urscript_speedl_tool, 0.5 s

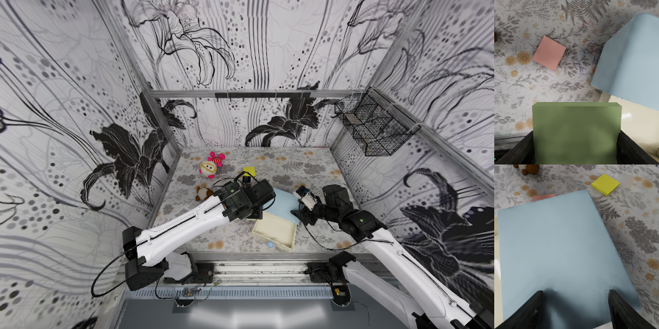R 216 619 273, -54 69 47, 66 0 75, 66. L -3 569 242, 7 93 36, 100 -5 -8, 75. Camera 799, 0 77 64, 100 0 0

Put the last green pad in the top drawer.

speedl(in_tool([0.000, 0.002, 0.000, 0.00, 0.00, 0.00]), a=5) # right
rq_move(68) # right
speedl(in_tool([-0.037, 0.134, -0.004, -0.13, 0.04, 0.34]), a=5) # left
rq_move(80) # left
